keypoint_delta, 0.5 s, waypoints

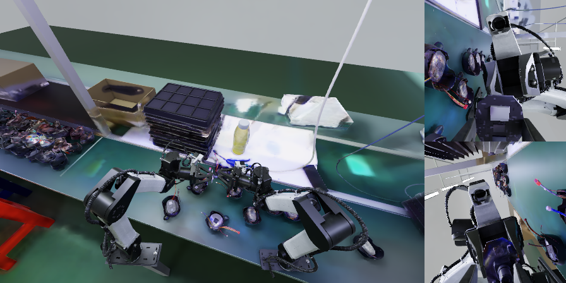R 51 661 409, -92 8 39, 0 98 -20, 32. L 2 666 400, 99 10 -5, 10 -99 -9, 40. Camera 831, 1 73 68, 100 -2 0

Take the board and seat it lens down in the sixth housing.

R521494542498494494499504494 L522467463484617475448582487
